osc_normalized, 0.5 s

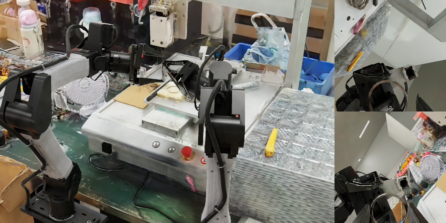R 351 98 330, 17 97 16, 57 3 -82, 46. L 339 120 332, 61 -77 -20, 54 21 82, 65. Camera -733 -535 955, 74 43 -52, 51 -86 0

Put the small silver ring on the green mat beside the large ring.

[0.000, -0.005, 0.008, 0.000, -0.007, -0.010, 0.30, 0.003, -0.006, -0.005, -0.002, 0.001, 0.002, 0.31]
